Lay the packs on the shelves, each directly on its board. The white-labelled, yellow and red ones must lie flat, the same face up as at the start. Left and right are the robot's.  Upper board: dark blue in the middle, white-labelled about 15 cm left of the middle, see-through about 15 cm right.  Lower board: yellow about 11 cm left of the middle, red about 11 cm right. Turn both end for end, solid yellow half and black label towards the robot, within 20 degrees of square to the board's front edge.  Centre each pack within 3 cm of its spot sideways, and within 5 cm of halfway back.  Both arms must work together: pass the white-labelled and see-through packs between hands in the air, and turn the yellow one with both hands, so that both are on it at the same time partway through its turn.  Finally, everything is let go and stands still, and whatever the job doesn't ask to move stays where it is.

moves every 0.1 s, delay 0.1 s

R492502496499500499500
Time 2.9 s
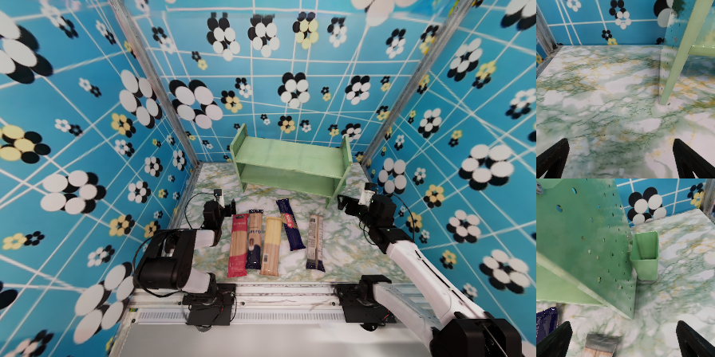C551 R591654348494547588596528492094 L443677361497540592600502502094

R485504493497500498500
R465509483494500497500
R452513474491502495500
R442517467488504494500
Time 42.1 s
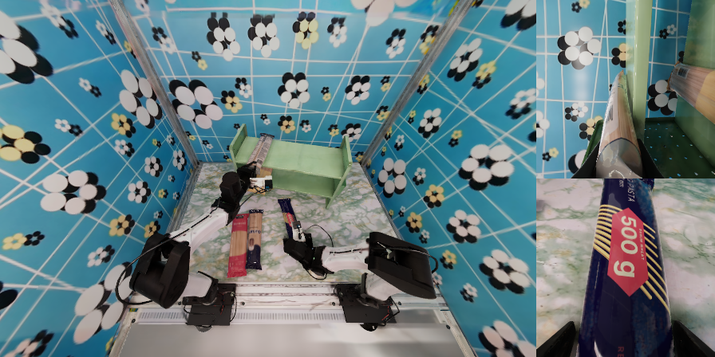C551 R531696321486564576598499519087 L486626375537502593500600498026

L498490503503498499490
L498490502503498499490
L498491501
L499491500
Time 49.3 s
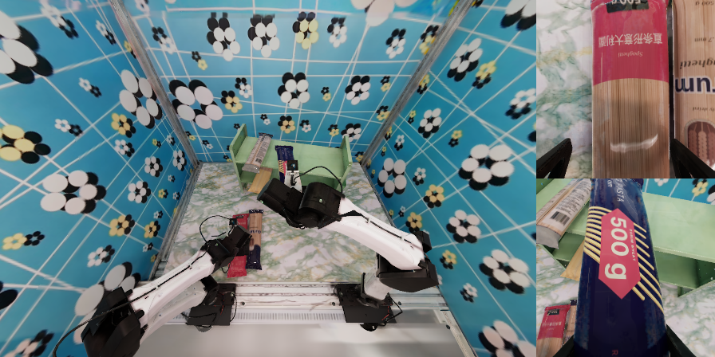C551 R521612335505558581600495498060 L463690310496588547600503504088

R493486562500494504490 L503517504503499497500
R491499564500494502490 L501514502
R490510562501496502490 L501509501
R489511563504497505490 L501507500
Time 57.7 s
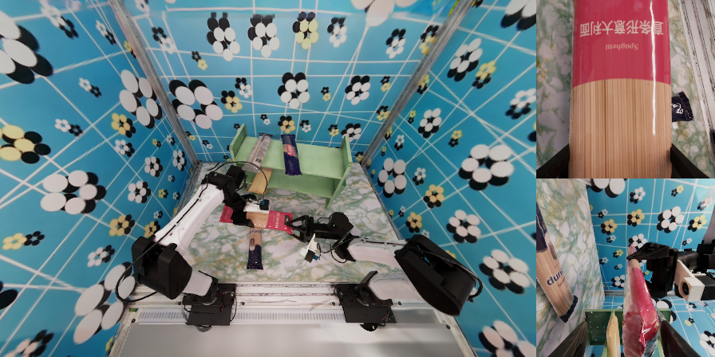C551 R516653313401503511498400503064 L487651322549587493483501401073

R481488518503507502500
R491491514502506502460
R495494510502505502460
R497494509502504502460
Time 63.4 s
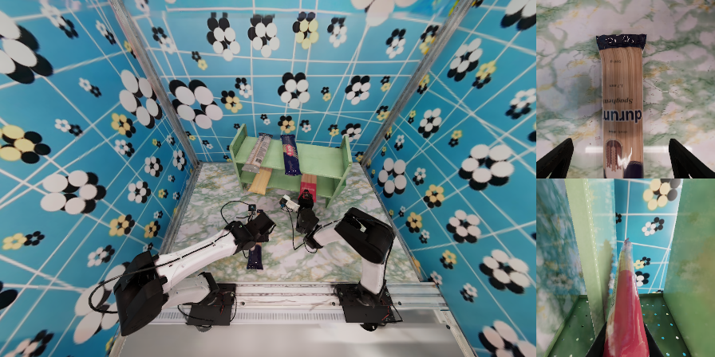C551 R547662363522499598501400499025 L484676320500587550600499501086

R500506498498499498490
R500505498
R500504499
hold
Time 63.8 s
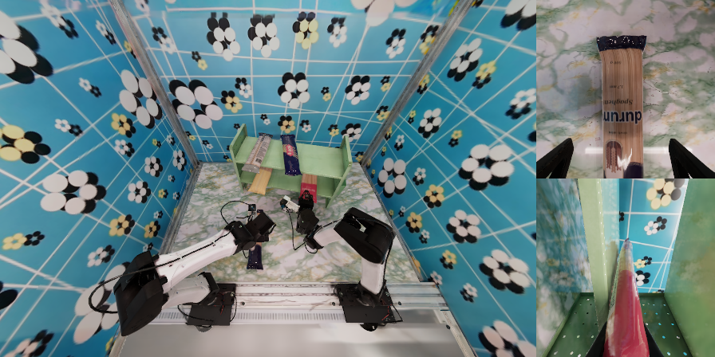C551 R548663363522500598499400500025 L484676320500586550600499501086

hold
hold
hold
hold
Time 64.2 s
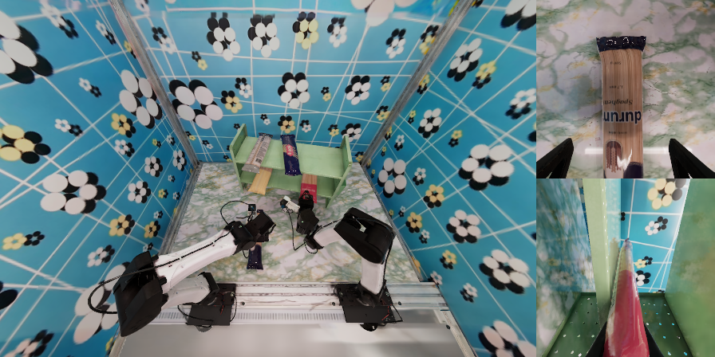C551 R548663363522500598499400501025 L484675320500586550600499501086

hold
hold
R499500500500500500540
R499499500500500500540
R499500500500500499540
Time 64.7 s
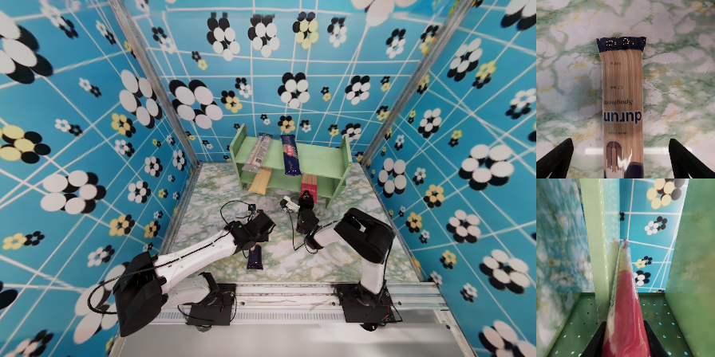C551 R548662363522499598500400499047 L484675320500586551600499501086

R499505500497500497531
R499507500496500496526
R499507500496500496512
R500506501497500497500
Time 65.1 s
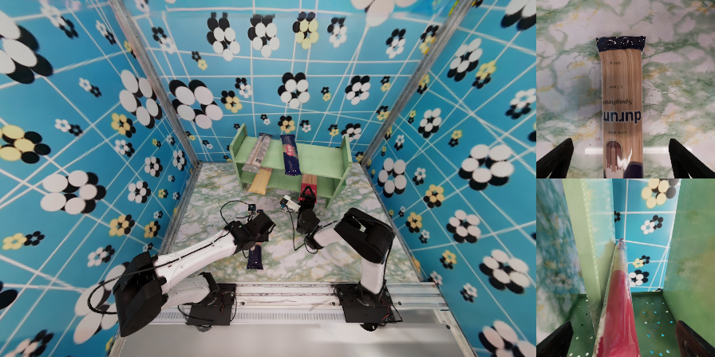C551 R548662363522498598501400498092 L484675320501586550600499501086

R500504501498500498500
R500502500
R500505498 L501508498500499501500
R500508495 L501516497
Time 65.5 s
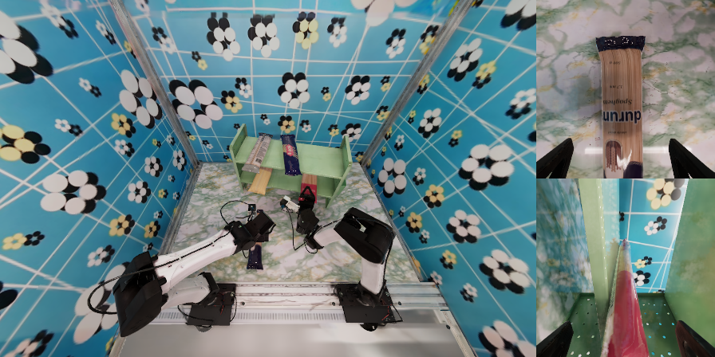C551 R548663363522500598499400500092 L484675320501587550600499501086

R502508486498498500500 L502529497499498501500
R504508478497497500500 L503538499
R506509456494492501500 L504540502
R506506440492488503500 L506536504502498499500
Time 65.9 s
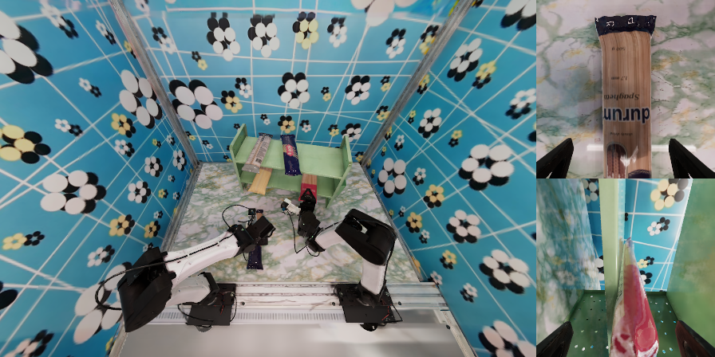C551 R549665359520502598498400503092 L483684318498588547600502502086

R506505444492488503500 L508527506504499497500
R505507457493490502500 L509521507504499497500
R503512478495495500500 L508514506504499497500
R503516489495498498500 L507510505503499498500
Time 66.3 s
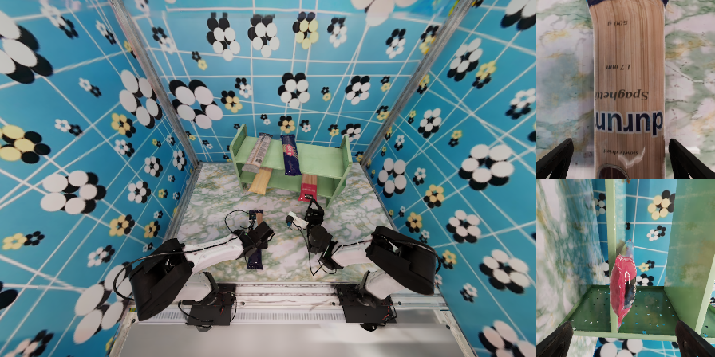C551 R550662343508507599502400507092 L483694318498588547600501502086

R502514495496499498500 L505506504503499499500
R502511496497500499500 L503504502
R502509497 L502504501
R502508497 L501504501
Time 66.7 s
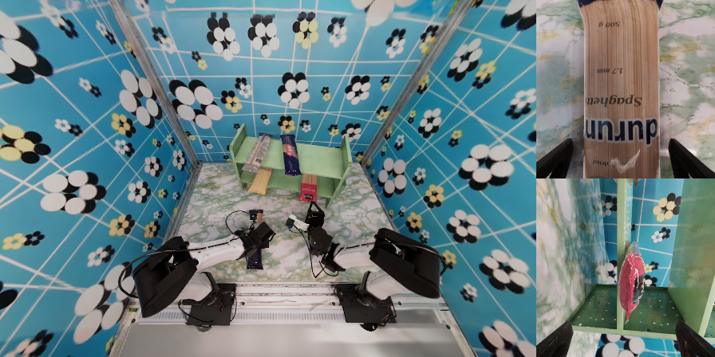C551 R550664342507510599501400510092 L484695319500587549600499502086

R502507497 L500504500
R501505497 L499504500
R500504499 L499503500
R500502500 L499501501
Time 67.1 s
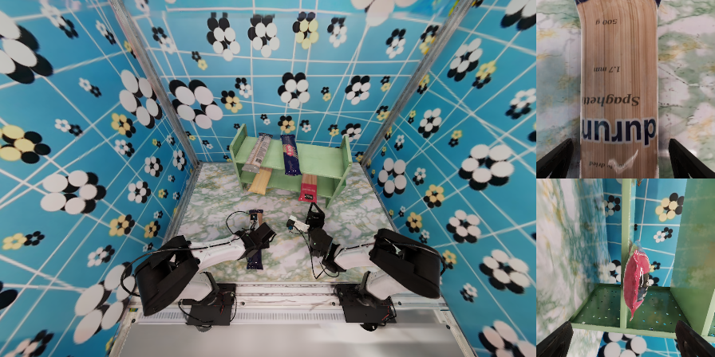C551 R550665341506511599501401511092 L484695319499587549600499502086

R500502500
hold
hold
hold
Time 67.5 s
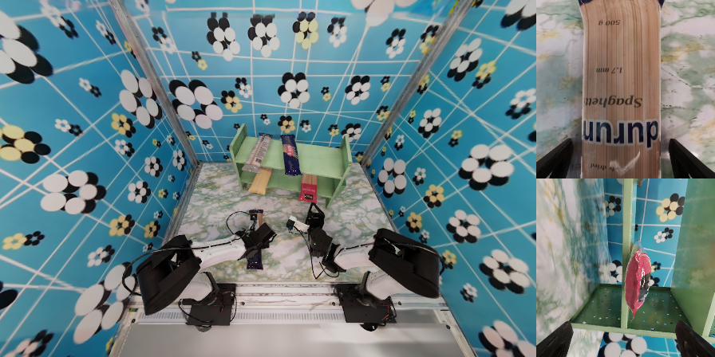C551 R550666341506511599500401511092 L484696319498587550600500503086

hold
hold
L500500500500500500460
L500500500500500500460
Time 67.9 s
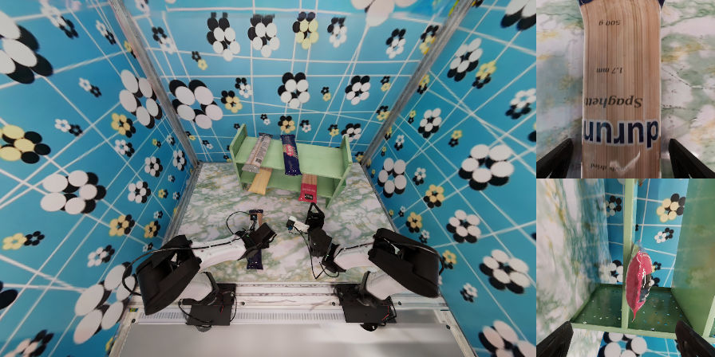C551 R550666341506511599500401511092 L484696319498587550600500503077

L500500500500500500470
L500500500499500500481
L500500500499500500482
L500500500499500500482
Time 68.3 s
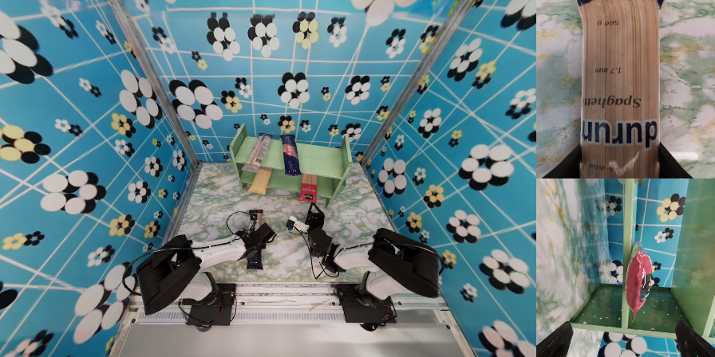C551 R550666341506511599500401511092 L484696319498587550600500503056

hold
R500498499501498500500 L500491500
R500497498501495500500 L500482499
R500492496501488500500 L501459498500502500490
R499486494501482501500 L502436499501503499490
R498477492502476502500 L507421496503513497490
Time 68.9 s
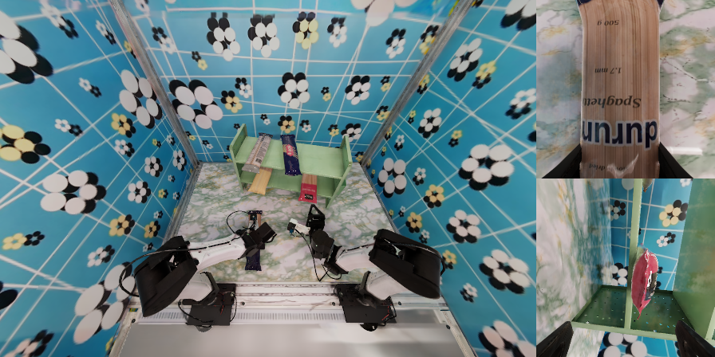C551 R551667339500513599498401513092 L482693317495589546600504503056

R495475490503472502500 L511417492505523495490
R489479485501468499500 L508433483503532497490
R485483480500465497500 L505450476501537500490
R480485473500463495493 L507461477501540501490
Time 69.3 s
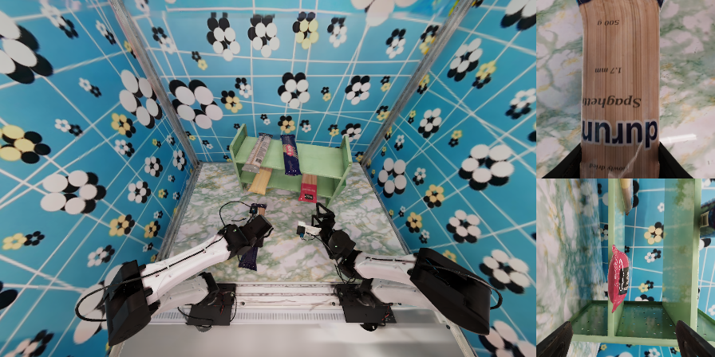C551 R553658336478507597502400508092 L484672314508588547599500483056

R478489468499462494493 L511463480502541499490
R475494463498462492490 L517460486504542496490
R474496461497462491494 L520457492506542494490
R474499461497462492494 L522458498506543492490
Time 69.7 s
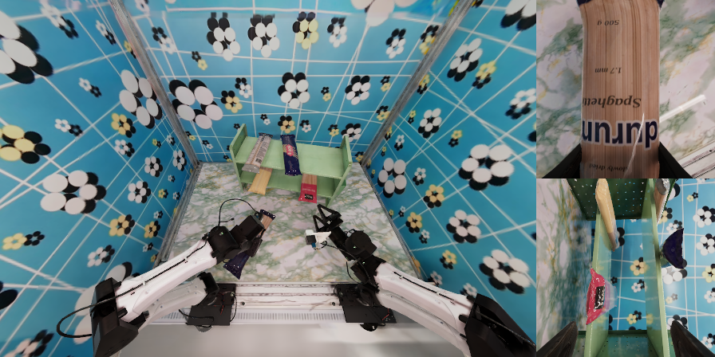C551 R549648328448502585501400503082 L484667306519591537586503448056

R476497463498463493500 L524460501506543491490
R477492465500463496500 L525462505506544490490
R478488465502463499500 L528464508506545490490
R480487467503463501500 L529465511506547490490
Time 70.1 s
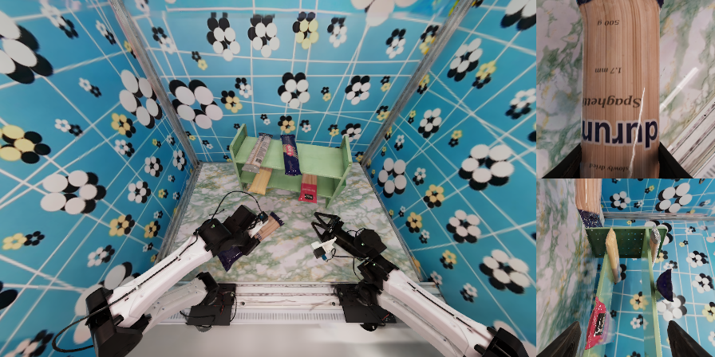C551 R545648320424505565496400503078 L485662306530592525562501422056

R481486469503464503500 L529464512506547489490
R483483472504467504500 L527461513507547488490
R486478474507470505500 L525458513506547487490
R489476477508475505500 L523458512505544487490
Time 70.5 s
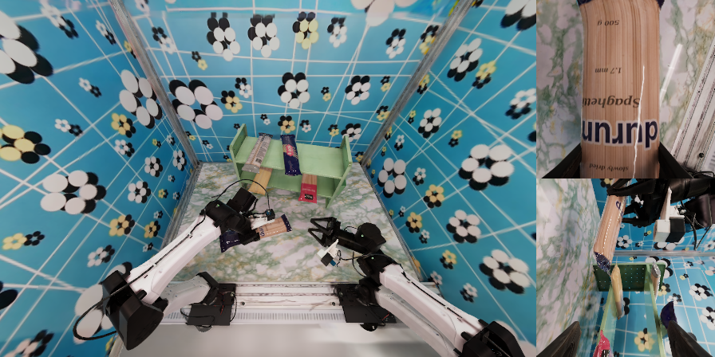C551 R540649313408506539496400506078 L489657311537592509528498404056

R492477481507480505500 L520460509504542487490
R495480486506485504500 L517466502503533487490
R497483490505489503500 L514471496502526488490
R499485495504493503500 L512476492501517488490
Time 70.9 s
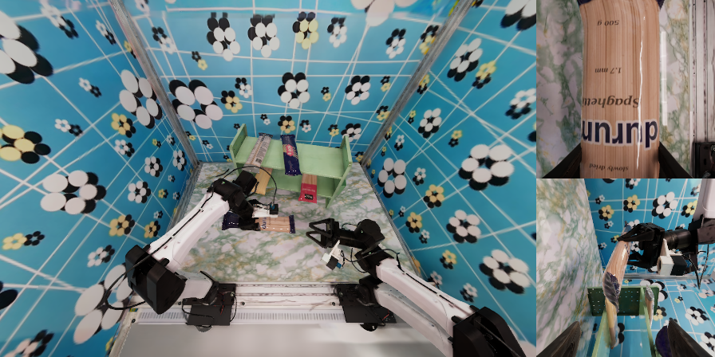C551 R537647308402503522498400503078 L492651317540592497495499400056

R499486497504496502500 L512478492501511488490
R500488499503498502500 L512479494501507488490
R501489500503499501500 L513479495501505488490
R501490501 L513479496501503488490
